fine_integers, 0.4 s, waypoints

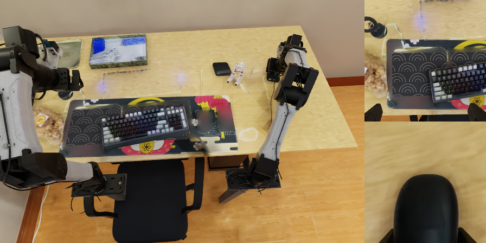R 546 -530 19, 42 -10 -90, -24 -97 0, 65. L 276 352 305, 43 0 -90, 0 -100 0, 95. Camera -165 -25 862, 46 -1 -89, -4 -100 -1
54586,-52951,1900,29902,-3682,6790,6468,27650,35247,30495,-30624,-25,-6884,9460

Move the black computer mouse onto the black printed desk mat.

53019,-52268,5614,29888,-3682,6925,5805,27643,35240,30497,-30627,-23,-6882,9460
